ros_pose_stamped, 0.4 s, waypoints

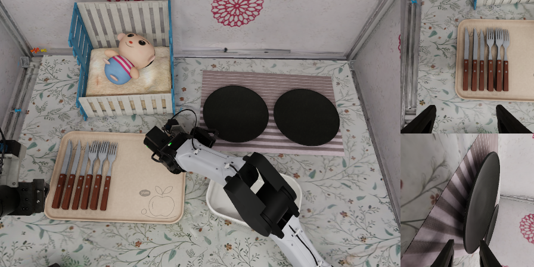R 413 -58 38, 67 -55 -50, 38 -33 86, 32. L 209 363 184, 51 1 -86, -1 -100 -2, 73. Camera 5 0 858, 45 -3 -89, -1 -100 3
right_pose: {position: {x: 0.4126, y: -0.0583, z: 0.0384}, orientation: {x: 0.786, y: 0.365, z: 0.214, w: 0.450}}
right_gripper: {position: 0.0322}
left_pose: {position: {x: 0.2089, y: 0.3627, z: 0.1835}, orientation: {x: -0.965, y: 0.008, z: -0.262, w: 0.008}}
left_gripper: {position: 0.0730}

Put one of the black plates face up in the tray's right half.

right_pose: {position: {x: 0.4253, y: -0.0725, z: 0.0347}, orientation: {x: 0.785, y: 0.368, z: 0.207, w: 0.453}}
right_gripper: {position: 0.0332}
left_pose: {position: {x: 0.2124, y: 0.3580, z: 0.1926}, orientation: {x: -0.962, y: 0.018, z: -0.274, w: -0.005}}
